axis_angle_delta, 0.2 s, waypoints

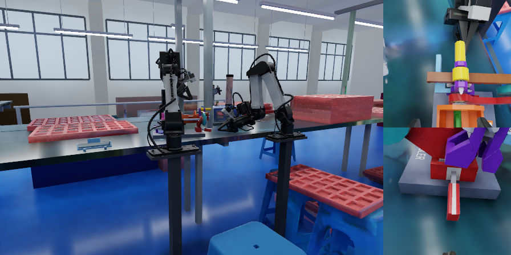R 259 -69 29, 28 91 -31, 96 -26 9, 0. L 356 72 204, -26 -70 -67, -96 26 10, 44. Camera -882 649 288, 89 -42 -18, -43 -90 0

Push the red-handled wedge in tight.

right position: 0.6 0.5 0.3; rotation: 0.46 -0.85 -0.25 1.2
left position: -1.2 0.3 0.1; rotation: 0.28 0.95 -0.12 3.7; gripper: 4.5
